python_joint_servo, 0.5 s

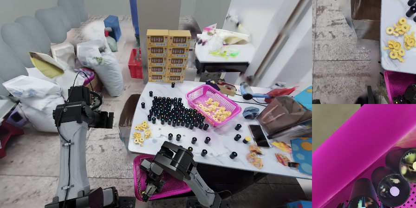R joints 59 130 50 -11 -16 -91, 107 41 -143, -24 12 -96, 49 87 -1, 37. L joints 14 76 99 -83 7 12, 276 276 318, 50 1 -87, 0 -100 0, 92. Camera -96 19 846, 68 2 -74, 3 -100 0
right.servo_j([1.034, 2.277, 0.876, -0.191, -0.279, -1.596])
right.gripper.move(0.037)
left.servo_j([0.243, 1.332, 1.725, -1.452, 0.117, 0.209])
left.gripper.move(0.092)

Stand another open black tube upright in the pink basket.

right.servo_j([0.995, 2.277, 0.888, -0.216, -0.278, -1.646])
right.gripper.move(0.035)
